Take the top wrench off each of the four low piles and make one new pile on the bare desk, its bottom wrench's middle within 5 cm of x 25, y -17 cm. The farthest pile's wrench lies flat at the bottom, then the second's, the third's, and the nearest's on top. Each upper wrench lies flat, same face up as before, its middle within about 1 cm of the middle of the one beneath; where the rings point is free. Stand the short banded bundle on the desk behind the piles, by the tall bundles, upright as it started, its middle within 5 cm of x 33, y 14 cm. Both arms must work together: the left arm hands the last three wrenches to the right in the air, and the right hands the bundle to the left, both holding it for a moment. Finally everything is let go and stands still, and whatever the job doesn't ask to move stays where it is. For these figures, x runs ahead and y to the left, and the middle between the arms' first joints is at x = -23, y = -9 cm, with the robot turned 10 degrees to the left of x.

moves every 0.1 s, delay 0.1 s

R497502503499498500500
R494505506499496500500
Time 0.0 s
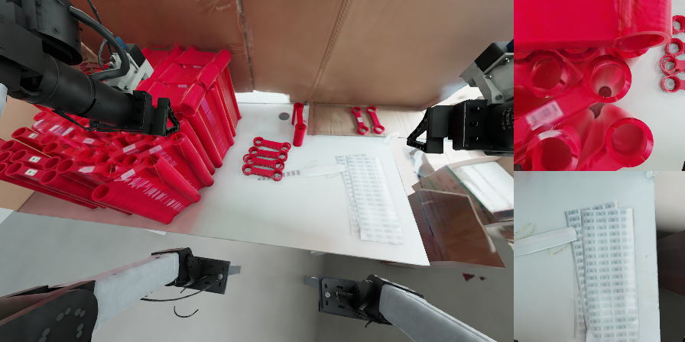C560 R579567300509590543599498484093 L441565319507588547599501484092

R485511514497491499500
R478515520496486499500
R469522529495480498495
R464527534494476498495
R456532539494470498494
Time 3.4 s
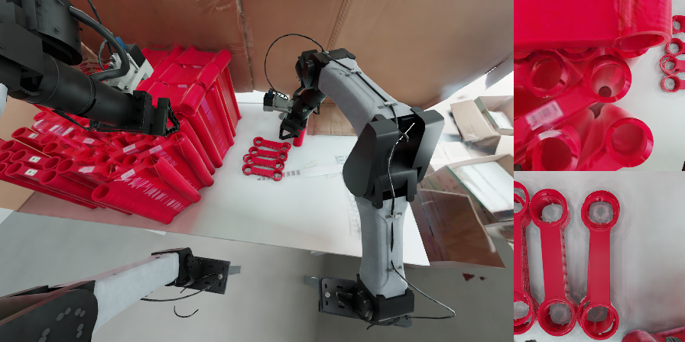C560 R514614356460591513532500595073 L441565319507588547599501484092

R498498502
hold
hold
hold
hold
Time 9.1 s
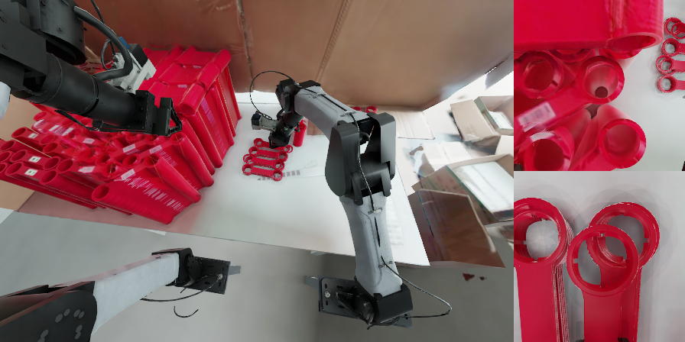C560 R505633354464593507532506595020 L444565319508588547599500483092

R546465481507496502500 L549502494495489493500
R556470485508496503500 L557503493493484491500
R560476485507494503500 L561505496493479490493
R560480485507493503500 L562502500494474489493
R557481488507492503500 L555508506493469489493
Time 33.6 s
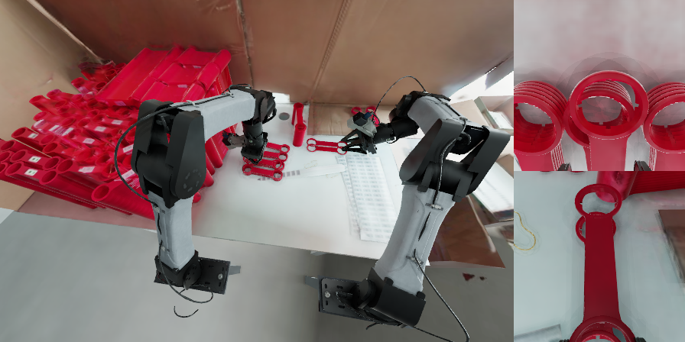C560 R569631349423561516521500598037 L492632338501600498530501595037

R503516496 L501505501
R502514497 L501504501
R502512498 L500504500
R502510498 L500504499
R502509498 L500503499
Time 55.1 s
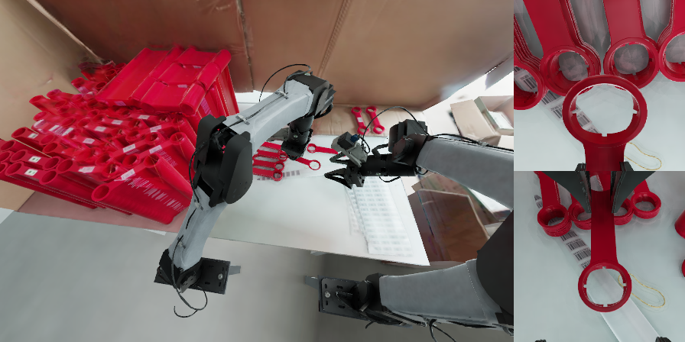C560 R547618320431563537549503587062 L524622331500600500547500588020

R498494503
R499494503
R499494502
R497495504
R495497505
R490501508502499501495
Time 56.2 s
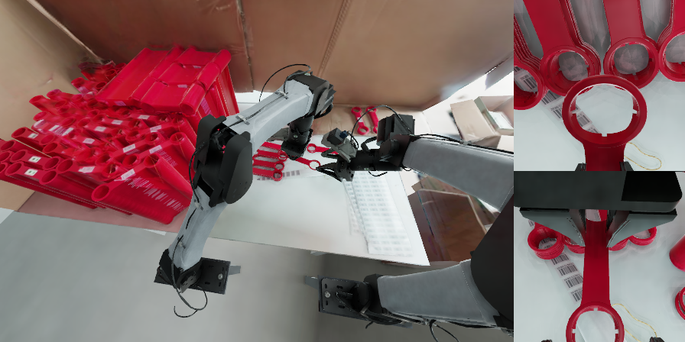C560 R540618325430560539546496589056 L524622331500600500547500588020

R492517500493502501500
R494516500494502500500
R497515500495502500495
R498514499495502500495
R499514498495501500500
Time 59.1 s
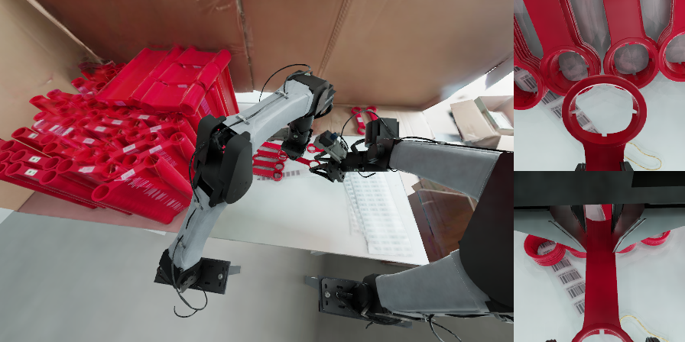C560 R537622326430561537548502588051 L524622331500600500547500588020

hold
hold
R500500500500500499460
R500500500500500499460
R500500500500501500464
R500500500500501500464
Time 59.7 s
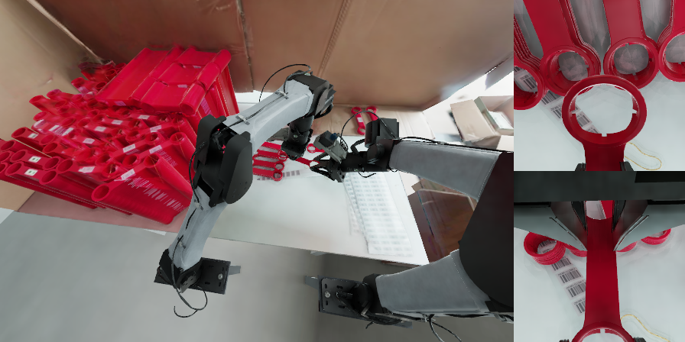C560 R537622326430561537547502588037 L524622331500600500547500588020

R501500500500501500464
hold
hold
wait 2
L500499500500500499514
L500499500500500499513
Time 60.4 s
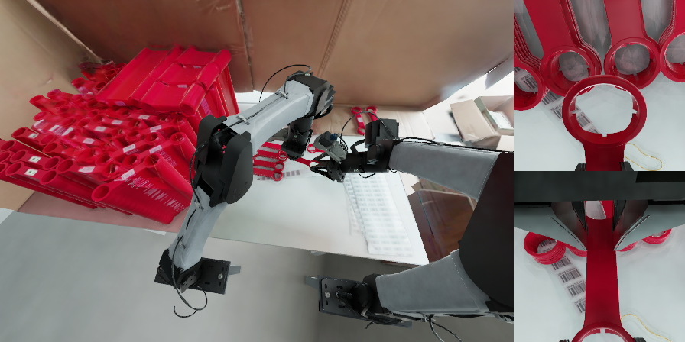C560 R537623326430561537548502588037 L524622331500600499547501588022

R500498501 L499499500500500499507
R500497502
R500497502 L498499499
R499497502 L498499499
R499497502 L498498499499500500516
R500497501 L498497499499500500516
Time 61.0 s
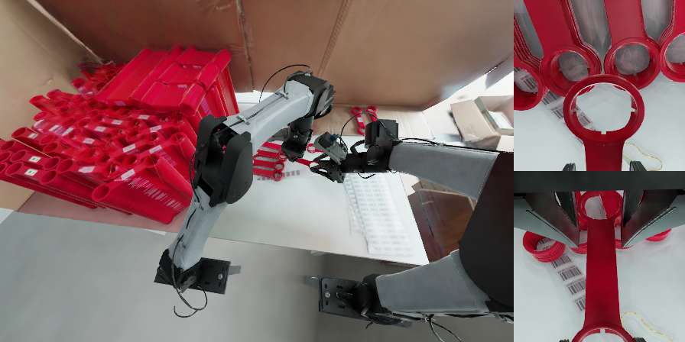C560 R537623326430562537548502588037 L524622331500600499547501588036

R501498501 L496493499500499499510
R502499502 L492489499
R509501505500498500490 L479487497500496499500
R516503507500496500490 L467484494500493499500
R531502516502493500490 L452483494501490498500
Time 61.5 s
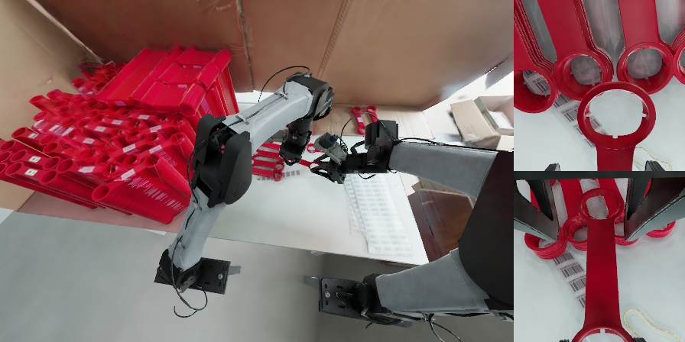C560 R539626324430563533548507588037 L520623328497600496546505588050

R541496525507491500490 L444483497503488497500
R547493532511488500490 L440488496502487497500
R548492534513485500490 L441494494501488498500
R546493538514483500490 L451503494501490498500
R544495542515483500490 L460510494501492498500
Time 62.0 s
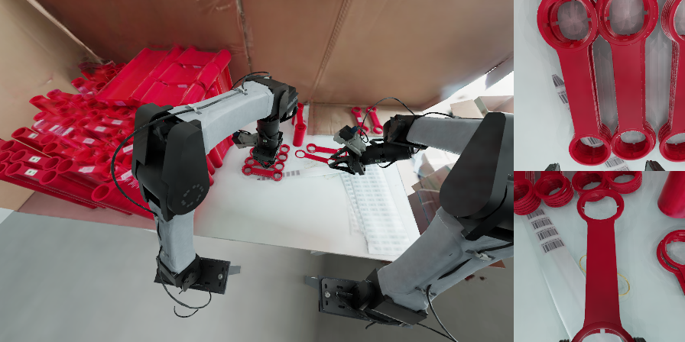C560 R555627331427564523540513591037 L500621328499600498533502594050

R536496543515483500490 L474516495500495499494
R530498541514484499490 L483519495500497499494
R520499533513487499490 L491516496501499499495
R514500526511491498490 L492513496
R509499515508494498490 L493507497
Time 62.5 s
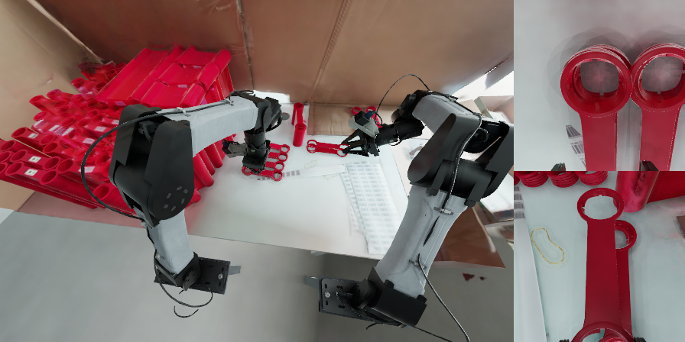C560 R567627345422561514523507597037 L493629327499600498528502596043

R506498508506497499490 L493504498
R503498504504498499490 L493501497
R503499503503499500490 L493500498
R503499503 L493500498
R502499503 L494500498
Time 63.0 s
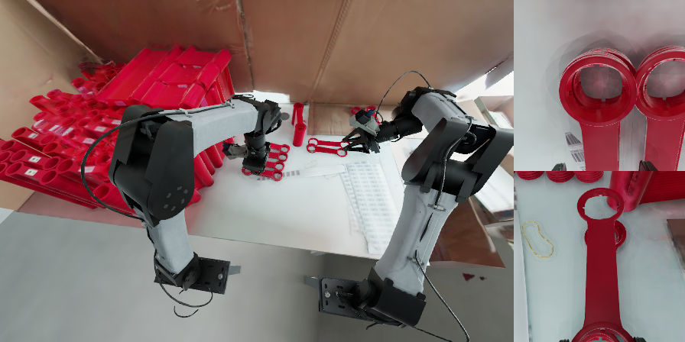C560 R568627347422561514520503598037 L493630326500600499528501596043

R502499503 L494500498
R502499503 L493500498
R502499503 L493500498
R502499503 L493500498
R502499503 L494499498
R502499501 L494499498
L495498499
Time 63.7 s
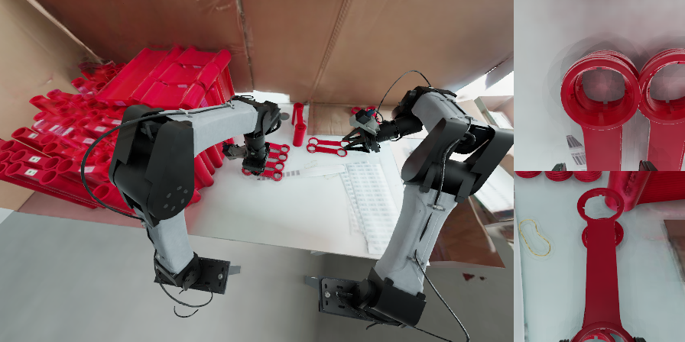C560 R569627348422561514519501598037 L493631326499600498528502596043

L495497499
L495497499
L495497500
L495497500
L496496500
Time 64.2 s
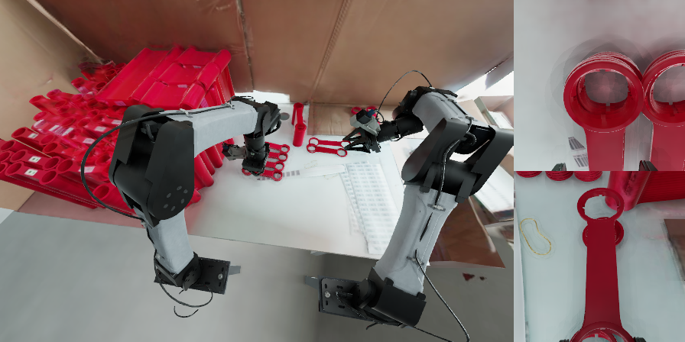C560 R569627348422561515519501598037 L492632326499600498528502596043

L496496500
L496496500
L496496500
L496496500
L496496500
L497496500
L499496500
L500497500
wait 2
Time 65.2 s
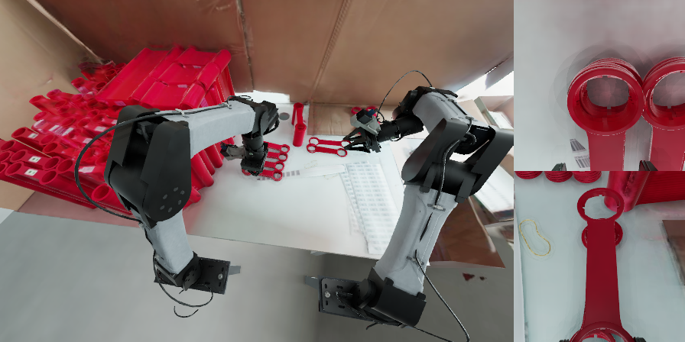C560 R569627348422561515519501598037 L492631326500600499527501596043

hold
hold
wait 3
R500502500 L500501500500500499493
R499504499500501500490 L500501501500499499493
R499509498500504500490 L500502501
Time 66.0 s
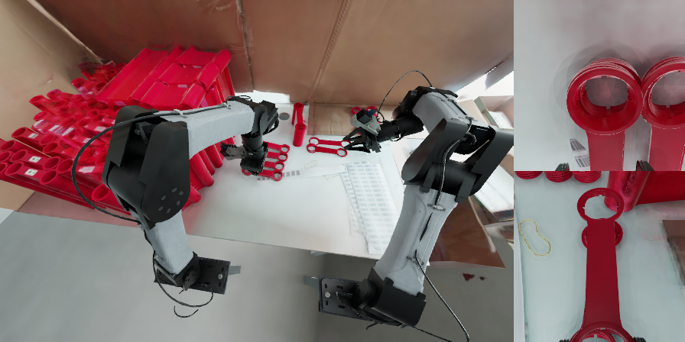C560 R569627348422561515519500598037 L492631326500600499527501596036

R498513495498506500490 L501503501
R497508491497507500490 L501505501
R498496494499508500490 L501506500
R499493495500506498490 L500507499
R499496495498504499490 L500508499
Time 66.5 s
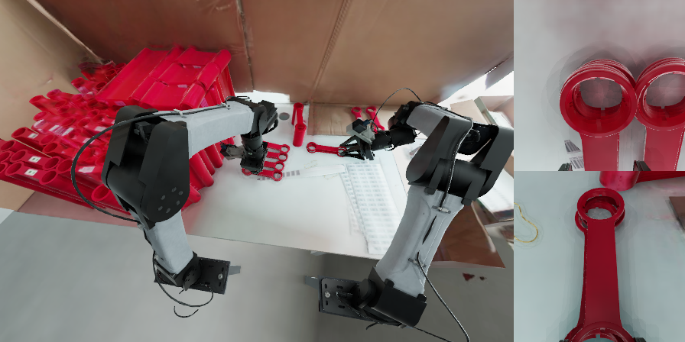C560 R569635347422559521526500597037 L492631327501600500527499596036

R499498495497503499490 L500508498
R499499496498502498490 L500507498
R500499496498501497490 L500507498
R500499496498500496490 L500506499
R500499496499500496490 L500506498
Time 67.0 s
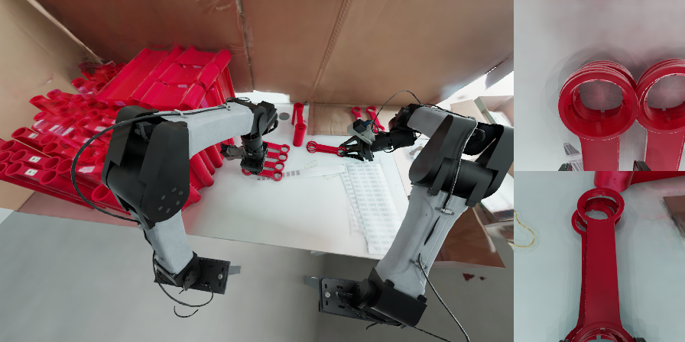C560 R569635347422558522528501596037 L492632327501600501527499596036

R500499496499500496490 L500506498
R500499496498500496490 L500506498
R500499495498499496490 L500506499
R500499496499499496490 L500506499
R500499496499499496490 L500506499
R500499496499499496490 L500506499
R500499496499500496490 L500506499
R500499496499500496490 L500505499
R500499495498499496490 L500505499
R500499495498499496490 L500505499
R501499496499499495490 L500505499
R501499496499499495490 L500505499
R500499496499499495490 L500505499
R500499496499499496490 L500505499
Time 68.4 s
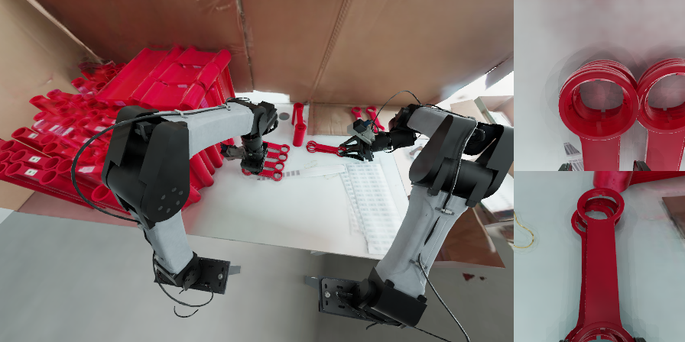C560 R569635347421558523529502596037 L492632327502600500527499596036

R501499496499499496490 L500504499
R501499496499499495490
R500499496499499495490
R500499496499499496490
R501499496499499496490
R501499496499499495490
R500499496499499495490
R501499496499499496490
R501499496499499496490
R500499496499499495490
R500497496499499495490 L500500500500500500480
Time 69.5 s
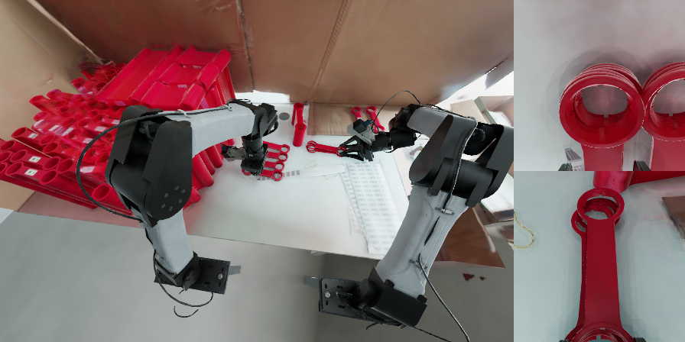C560 R569635347421558523529502596037 L492633327501600499527501596036

R501495496500499495490 L500501500500500500480
R501495496500499495520 L500501500500500500490
R501496496500499495520
R501496496500499495518
R500495496500500496500
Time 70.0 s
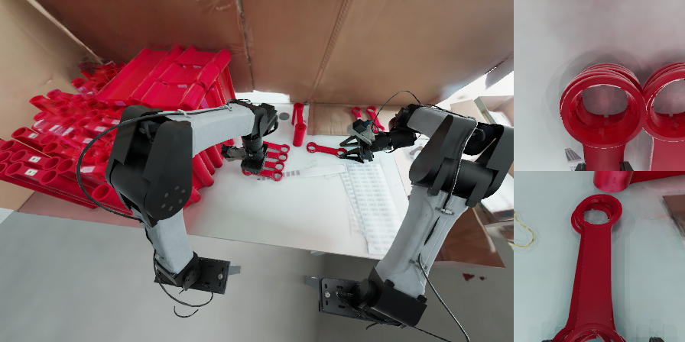C560 R569635347422558522529502596056 L492633327501600499527501596020

R500494497500500496500 L500500500500500500507
R499493497500500496500
R500493497500500496500
R500493497500500496500
R500493497500500496500
R500493497500499496500
R500493497500500496500
R500493498501499496500
R500493497500499496500
R500493497500500496500
R500493498501500496500
R500493498501499496500
R500493497500499496500
R500493497500500496500
R500493498500500496500
R500493497500499496500
R500493497500499496500
R500493498501500496500
R500493498500500496500
R500493497500500496500
R500493497500499496500
R500493497500499496500
R500493498501500496500
R500493498500500496500
R500493497500500496500
R500493497500499496500
R500493497500499496500
R501483501504500496500 L500498501
R502473505507500497500 L501495502
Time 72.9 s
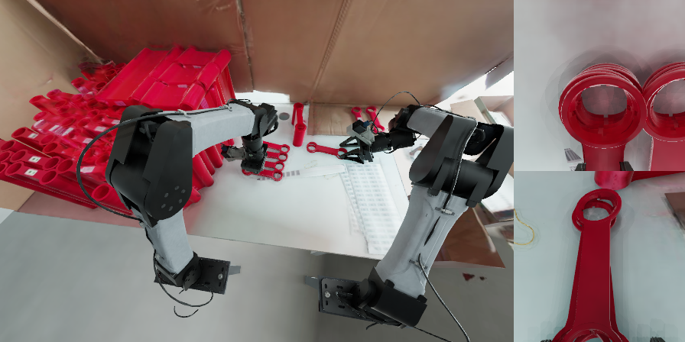C560 R569636347422558522529502596056 L492633327501600499527501596020

R503462506509500496500 L504489503
R504453507511500494500 L508483507
R503452507512500494500 L520478510502502499500
R503456507511500494500 L529475512502504498500
R500467502508501496500 L542478510502508499500
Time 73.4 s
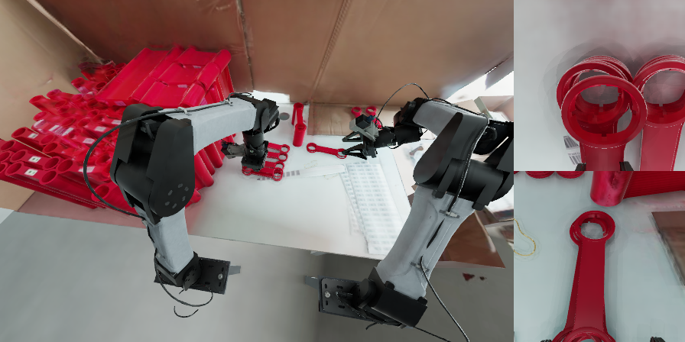C560 R569628348424559526529494596056 L494629328500600497528503596020

R498475499505501497500 L551482507502510499500
R489478488502503498500 L557486506503511498500
R481480478500505499500 L557487505503511498500
R471478466497508500500 L551487505502510498500
R463476459495509501500 L546488504502509498500
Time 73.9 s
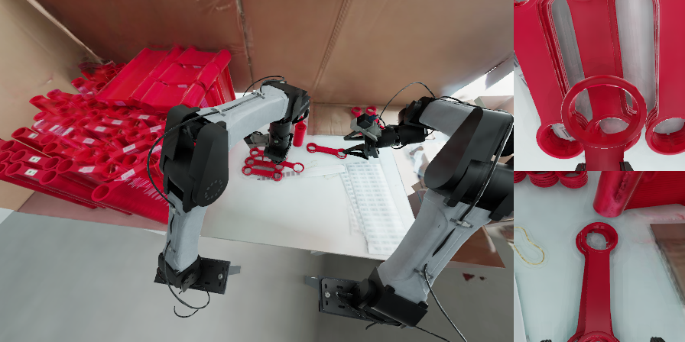C560 R567625343426560532532490594056 L514625330499600497541503591020

R456476454492510502500 L534490503502507498500
R455479453491511503500 L526491502502505498500
R460484456491511503500 L516492501502504499500
R465487459490511503500 L511493500502503499500
R474491469492510502500 L507494499502502499500
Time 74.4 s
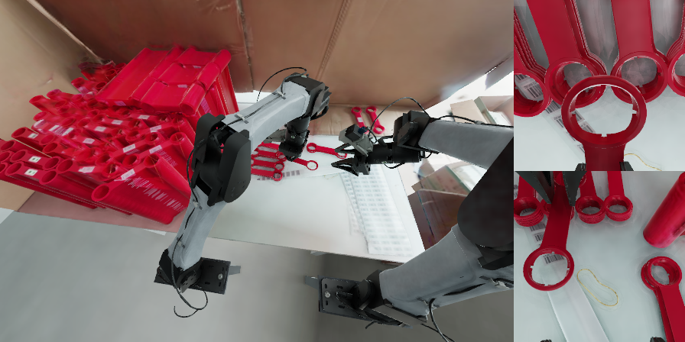C560 R551618326428560536542496591056 L522623332500600498545502589020

R481493476493508501500 L506494499502502499500
R489496485494506500500 L506494499502502499500
R494498490496504499500 L506495498
R496499494498502498500 L506495498
R496499494 L505495498
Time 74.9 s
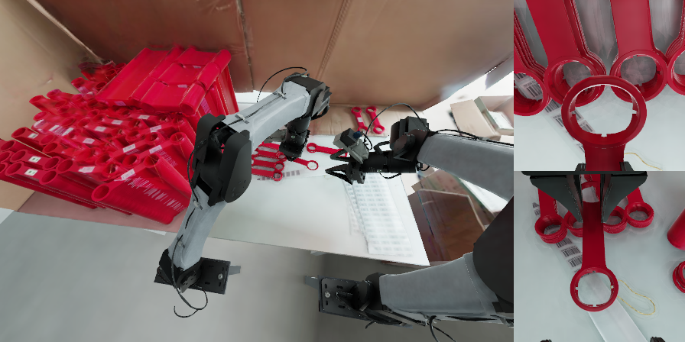C560 R547617322429560537548502588056 L522623331500600498545502589020

R496498495 L505495498
R496498495 L505495497
R496498495 L505494498
R496498495 L505495498
R496498495 L505495498
R497498496 L505495498
R499498497 L505495497
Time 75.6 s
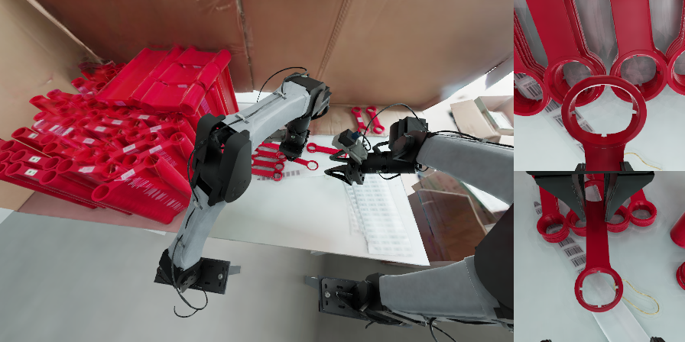C560 R546617321430561537548502588056 L522623331500600498545502589020

L505495497
L505495498
L505495498
L505494498
L505495498
L505494498
L505494498
L505495498
L505495498
L505495498
L505495498
L505495497
L505494498
L505495497
R498502501 L503497499501501500500
R496503503 L501499499500500500500
